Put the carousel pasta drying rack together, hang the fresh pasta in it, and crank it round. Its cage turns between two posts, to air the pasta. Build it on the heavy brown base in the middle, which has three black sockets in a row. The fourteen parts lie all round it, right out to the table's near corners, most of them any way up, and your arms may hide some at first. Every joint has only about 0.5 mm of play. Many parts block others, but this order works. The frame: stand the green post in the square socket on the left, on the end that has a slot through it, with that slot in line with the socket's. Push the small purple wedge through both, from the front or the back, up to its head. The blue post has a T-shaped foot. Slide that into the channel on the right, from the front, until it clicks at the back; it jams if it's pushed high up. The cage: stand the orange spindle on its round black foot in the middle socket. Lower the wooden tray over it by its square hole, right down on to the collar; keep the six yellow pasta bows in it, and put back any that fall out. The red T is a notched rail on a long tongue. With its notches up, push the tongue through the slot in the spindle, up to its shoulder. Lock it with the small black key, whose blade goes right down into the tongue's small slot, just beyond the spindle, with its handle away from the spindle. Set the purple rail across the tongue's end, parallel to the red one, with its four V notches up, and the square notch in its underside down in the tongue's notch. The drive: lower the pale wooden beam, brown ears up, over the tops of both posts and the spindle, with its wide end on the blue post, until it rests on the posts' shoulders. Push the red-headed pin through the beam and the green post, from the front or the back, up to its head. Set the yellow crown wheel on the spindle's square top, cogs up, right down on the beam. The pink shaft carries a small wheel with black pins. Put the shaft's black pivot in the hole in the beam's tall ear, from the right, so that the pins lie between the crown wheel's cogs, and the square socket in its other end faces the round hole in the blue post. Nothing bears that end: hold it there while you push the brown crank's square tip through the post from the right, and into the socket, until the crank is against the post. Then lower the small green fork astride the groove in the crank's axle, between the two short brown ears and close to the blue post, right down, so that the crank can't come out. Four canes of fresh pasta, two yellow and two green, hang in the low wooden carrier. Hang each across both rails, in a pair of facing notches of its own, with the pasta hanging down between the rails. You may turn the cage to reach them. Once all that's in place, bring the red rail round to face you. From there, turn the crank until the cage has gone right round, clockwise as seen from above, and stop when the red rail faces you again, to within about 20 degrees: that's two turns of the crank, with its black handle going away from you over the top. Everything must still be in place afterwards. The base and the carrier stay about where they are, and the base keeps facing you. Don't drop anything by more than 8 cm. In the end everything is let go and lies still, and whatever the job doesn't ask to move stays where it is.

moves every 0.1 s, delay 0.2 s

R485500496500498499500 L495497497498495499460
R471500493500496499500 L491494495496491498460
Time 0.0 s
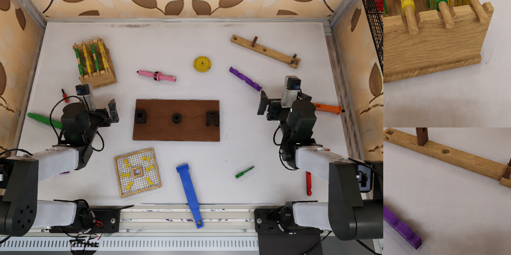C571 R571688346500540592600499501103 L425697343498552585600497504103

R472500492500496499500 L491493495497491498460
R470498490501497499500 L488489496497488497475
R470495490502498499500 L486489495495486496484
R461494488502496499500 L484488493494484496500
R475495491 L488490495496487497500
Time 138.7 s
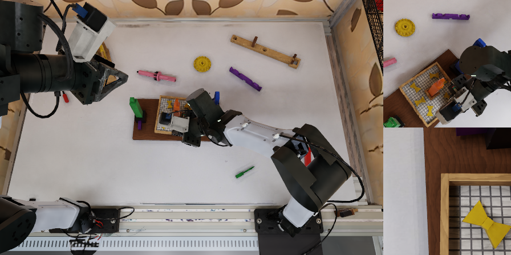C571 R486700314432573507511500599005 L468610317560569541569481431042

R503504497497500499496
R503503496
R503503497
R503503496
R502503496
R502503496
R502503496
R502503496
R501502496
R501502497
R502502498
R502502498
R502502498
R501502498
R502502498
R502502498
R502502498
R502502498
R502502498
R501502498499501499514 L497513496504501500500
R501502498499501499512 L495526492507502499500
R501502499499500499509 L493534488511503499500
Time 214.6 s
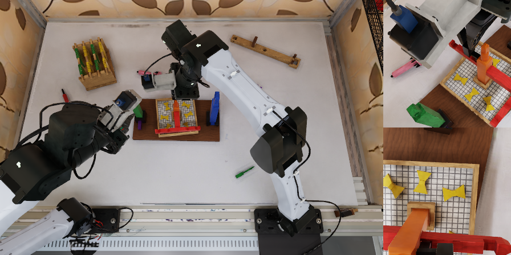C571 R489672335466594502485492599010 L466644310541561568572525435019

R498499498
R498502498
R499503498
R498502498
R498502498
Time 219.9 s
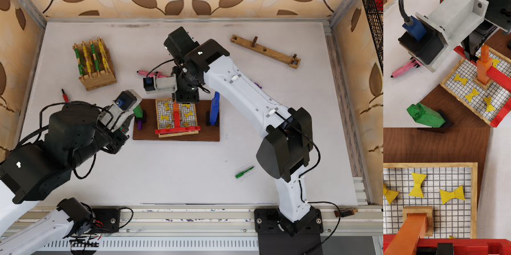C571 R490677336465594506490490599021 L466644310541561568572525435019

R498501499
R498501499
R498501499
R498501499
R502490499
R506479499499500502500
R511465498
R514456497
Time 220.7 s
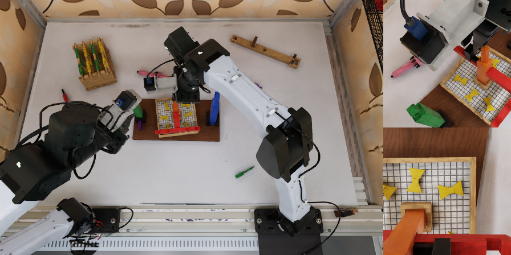C571 R490676335466594505490491599021 L466644310541561568572525435019

R521459504501502502500
R527466509500505502500
R533483516499509501500
R535494522499511501500
R534501526500513501500
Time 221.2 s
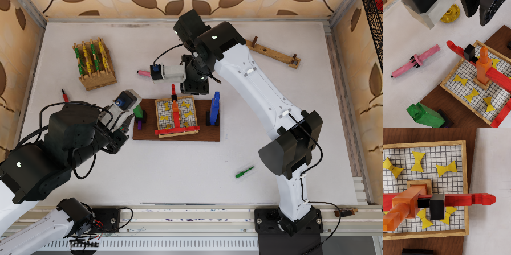C571 R499664338466594506496492600021 L466644310541561568572525435019

R522501518500509502500
R521502519501510502500
R524503522502511503500
R529505526502514503500
R525501523503512503500
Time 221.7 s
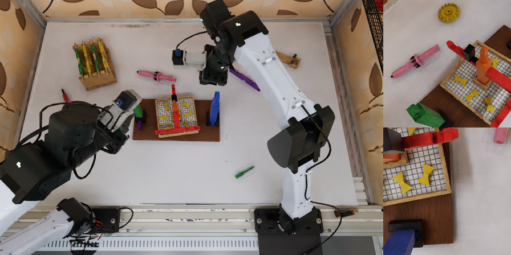C571 R511667345469595507510496599021 L466644310541561568572525435019

R526497524504512503500
R527498523504513503500
R532501524503514503500
R526499520503512503500
R528498520504512503500
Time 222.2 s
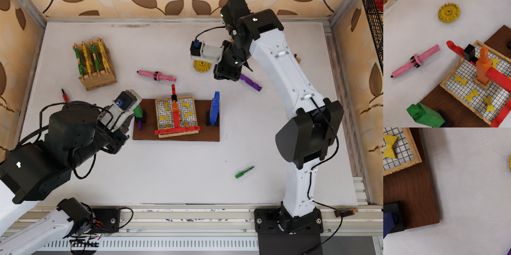C571 R523672352470595509526499596021 L466644310541561568572525435019

R529500519504513503500
R534503519503514503500
R527497518505511503500
R530494519506512503500
R529496517505512502500
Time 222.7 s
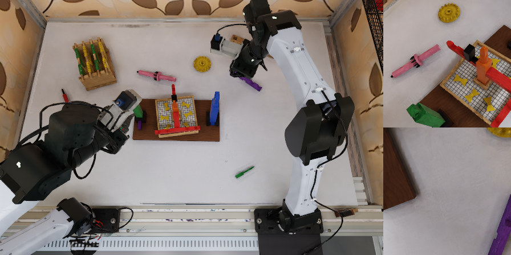C571 R537677358472595512543502590021 L466644310541561568572525435019

R530497515505512502500
R523494513505510502500
R521494512505509502500
R517492511506508502500
R516493509506507502500
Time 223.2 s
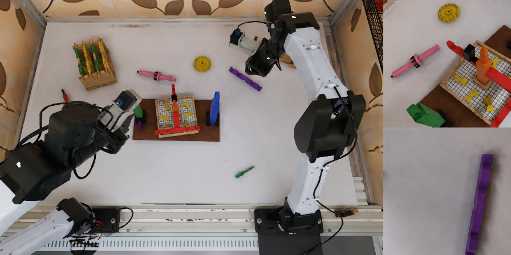C571 R549680361473595514555503584021 L466644310541561568572525435019

R514492508505506501500
R513488509506505501500
R509485510507504501500
R508486509507504501500
R508487509507504501500
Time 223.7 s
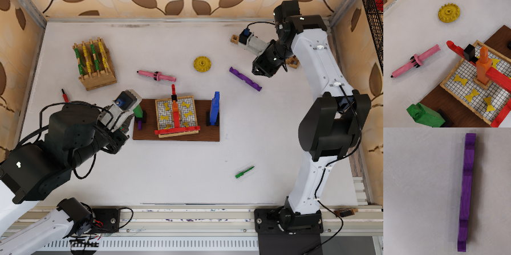C571 R553682362474595515560504580021 L466644310541561568572525435019

R510488508506504501500
R510488508506504501500
R508487507506503501500
R504487507506502501500
R502487506506502501500
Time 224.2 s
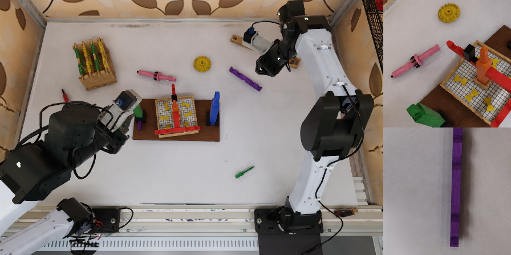C571 R556683363474595516562504578021 L466644310541561568572525435019

R501487506506501501500
R501487506506501501500
R501487506506501501500
R501487505506501501500
R501488503505501501500
R500490502504501501500
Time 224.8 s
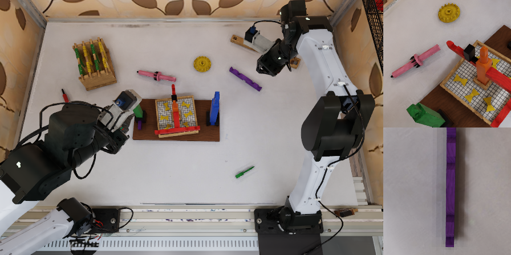C571 R557682364474595518563502578021 L466644310541561568572525435019

R499494502
hold
R500503500
R500503499
R500503499
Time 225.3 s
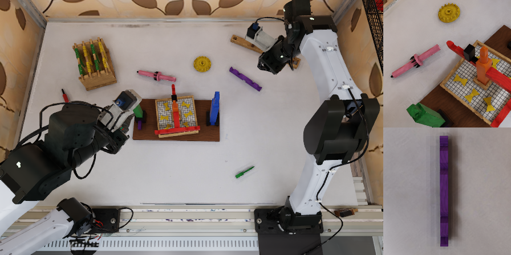C571 R557679365473594523564499577021 L466644310541561568572525435019

R500503499
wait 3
R498513500499499500506
R497525500500499500506
R496538501
R497542504
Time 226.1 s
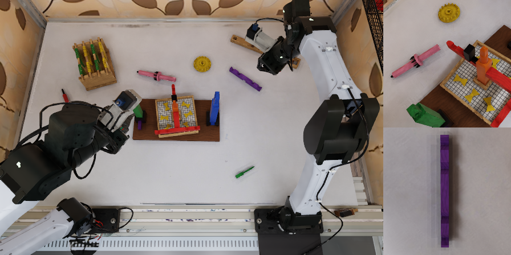C571 R557682364473594521564501577027 L466644310541561568572525435019

R497532509503499500500
R496530512504499500500
R495532512
R494535509
R492535508
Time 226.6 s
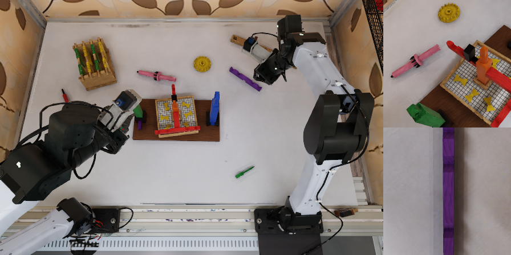C571 R557694364473594523564500577027 L466644310541561568572525435019

R491531507
R491527506
R493521504
R494520503
R494520502
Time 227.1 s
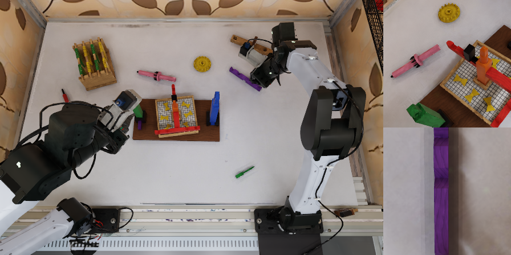C571 R555702366473593524564499577027 L466644310541561568572525435019

R493522501
R493522500497499499500
R493522500497499499500
R494522500497499499500
R495519499497499499500
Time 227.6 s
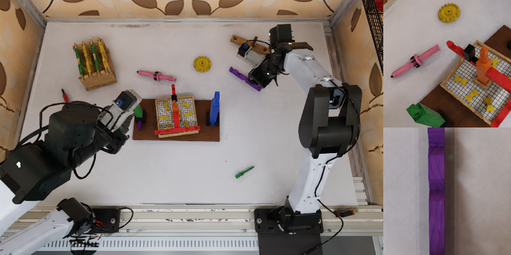C571 R554705367473593524564499577027 L466644310541561568572525435019

R496517499497499499500
R496515498497499499500
R496514498
R496514498
R496513498
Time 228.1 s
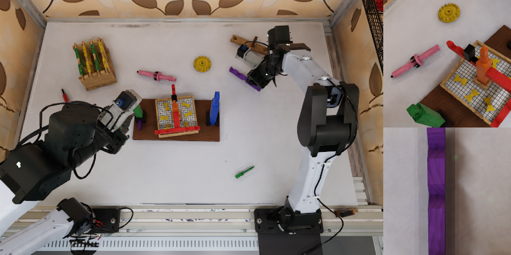C571 R554706368473593524564499577027 L466644310541561568572525435019

R497512498
R498506500
R500501501
R501498502
R501498502
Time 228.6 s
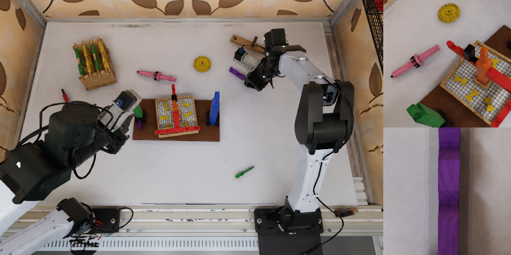C571 R553710367473594521563501578027 L466644310541561568572525435019

R501498502
R501498502
R501498502
R500498502
R500498501
hold
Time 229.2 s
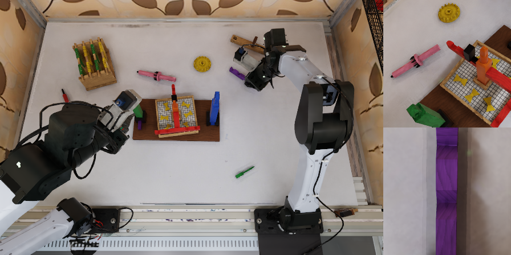C571 R553710367473594521563500578027 L466644310541561568572525435019

hold
hold
R500499500500500500473
R500499500500500500473
R500499500500500500490
R500500500500500500491
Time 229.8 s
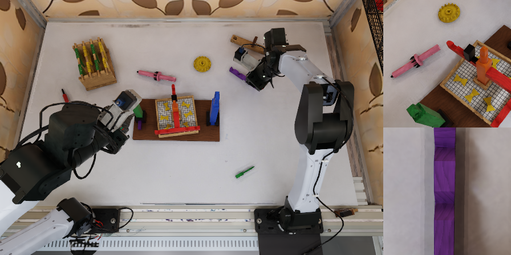C571 R553710367473594521563500578009 L466644310541561568572525435019

R500500500500500500491
R500500500500500500491
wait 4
R500491500
R500482500
R491472502501497500491
R482464503502494499491
R470464503502490499491
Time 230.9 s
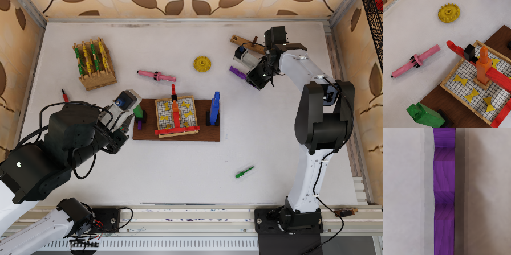C571 R553707368473594521563500578010 L466644310541561568572525435019

R464466502503487499491
R464473500502486499491
R459476497501484498491
R454477495500482498491
R454481490499482497491
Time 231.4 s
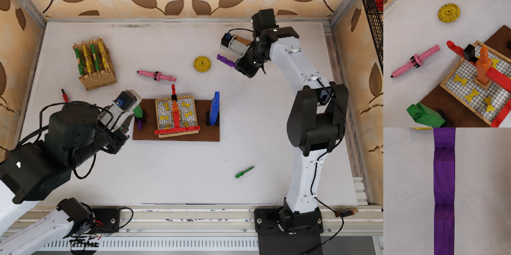C571 R538692372470592525551494586010 L466644310541561568572525435019

R458484485498483497491
R465488483497484497491
R469489482497485497491
R469489480497485497491
R468490476497485497491
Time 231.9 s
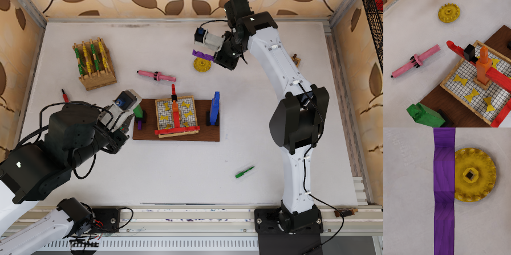C571 R519681371467592522532489594010 L466644310541561568572525435019

R468490473497485497491
R469492470497484497491
R471494470497485497491
R472496467497485497491
R473498465497485497491
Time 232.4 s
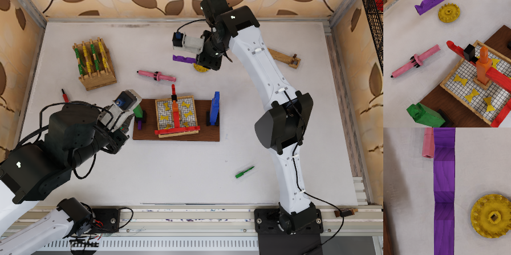C571 R504674363465592517514488598010 L466644310541561568572525435019

R478500468497487497491
R482498470498488498491
R486496473499490499491
R490495476499491499491
R491490479501492501491
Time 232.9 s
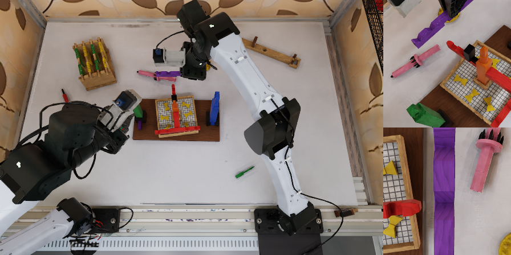C571 R494675351466594508498491600010 L466644310541561568572525435019

R493486483502493502491
R496487486502494502491
R496489492503496503491
R498493495503497503491
R498495497503497503491
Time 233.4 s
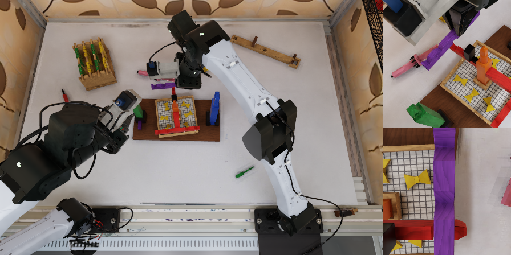C571 R491677345468595504492493599010 L466644310541561568572525435019

R498492499503497503491
R498491500504497503491
R499493500503498503491
R499493498503498503491
R500490498503498503491
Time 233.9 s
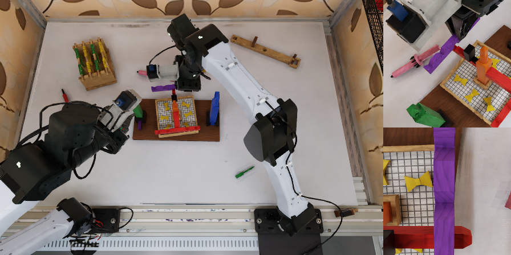C571 R491680345468595503491493599010 L466644310541561568572525435019

R500486498503498503491
R499484498503498503491
R500484498503498503491
R500484498503498503491
R500486498503498503491
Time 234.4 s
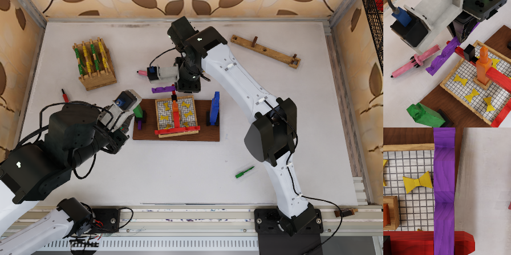C571 R491681345468595504491493599010 L466644310541561568572525435019

R499491499
hold
R499505499
R500506500
R500505500
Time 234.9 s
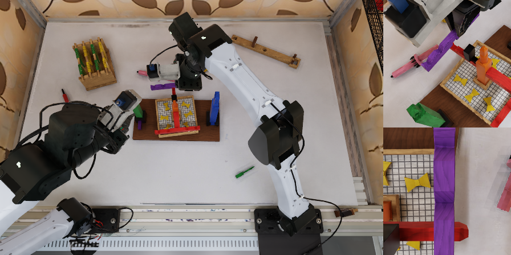C571 R491676345465593506489489599010 L466644310541561568572525435019

R500503500
R500503501
R500503501
R500503501
R500503501
R500503501
R501503501
R502504502
R502507502498501499491
R501509502
R501509502
R501508502
R501506502
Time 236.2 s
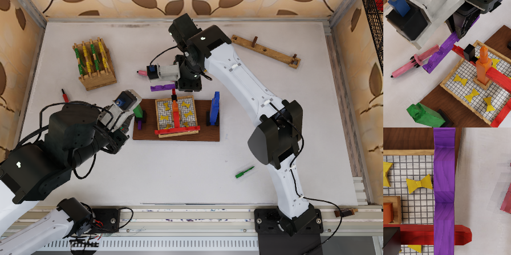C571 R491677345465594505489491599010 L466644310541561568572525435019

R501505502
R501506502
R501506502
R501506502
R501506501
R501506501
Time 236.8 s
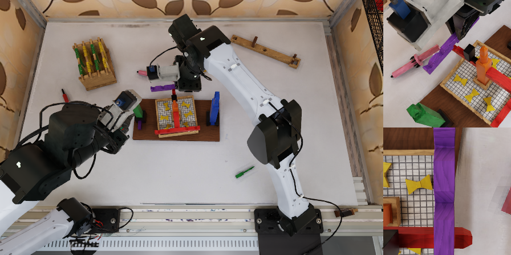C571 R491678345465594505489491599010 L466644310541561568572525435019

R501504500
R501503500
R501504499
R500505499
R500506500
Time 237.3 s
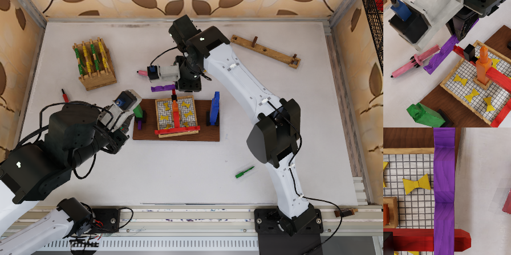C571 R491679345465594505489491599010 L466644310541561568572525435019

R500505501
R500505501
R500506500
R500505501
R500503500
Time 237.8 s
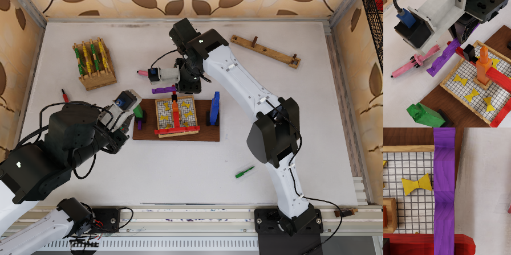C571 R491683345466594504489492599010 L466644310541561568572525435019

R501501500500500500491
R502499498
R502499497
R502499497
R502498497
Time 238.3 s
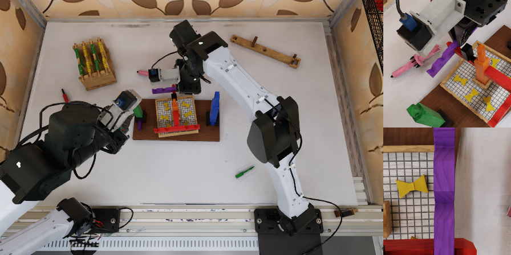C571 R491684346465594504490492599010 L466644310541561568572525435019

R502498497
R502498497
R502498497
R501498498
R501498498
R501498498
R501498498
R501498498
R501498498
R501498498
R501498498
R501498499
R501499499
R501498499
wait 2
R500499499500500500514 L494505510498495500504
R500499499500500500512 L489509520496490500500
R500499500500500500510 L483515531494485499500
R498498504 L482517537493482499500
